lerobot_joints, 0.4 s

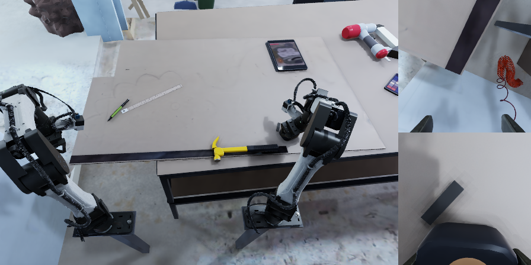R joints -28 111 73 -43 -12 -48, 354 -452 33, 23 11 -97, 36 -93 -1, 79. L joints 32 96 85 -80 0 94, 251 454 160, -1 -1 -100, -89 -46 1, 64. Camera -190 -22 888, 54 -3 -84, -4 -100 1
{"right_j1.pos": -28.3, "right_j2.pos": 111.4, "right_j3.pos": 73.3, "right_j4.pos": -42.8, "right_j5.pos": -11.6, "right_j6.pos": -48.4, "right_grip.pos": 84, "left_j1.pos": 31.7, "left_j2.pos": 95.5, "left_j3.pos": 84.7, "left_j4.pos": -79.9, "left_j5.pos": 0.1, "left_j6.pos": 94.1, "left_grip.pos": 68}

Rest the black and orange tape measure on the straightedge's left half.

{"right_j1.pos": -28.1, "right_j2.pos": 107.6, "right_j3.pos": 80.3, "right_j4.pos": -54.1, "right_j5.pos": -10.1, "right_j6.pos": -48.0, "right_grip.pos": 75, "left_j1.pos": 31.7, "left_j2.pos": 95.5, "left_j3.pos": 84.7, "left_j4.pos": -79.9, "left_j5.pos": 0.1, "left_j6.pos": 94.1, "left_grip.pos": 68}
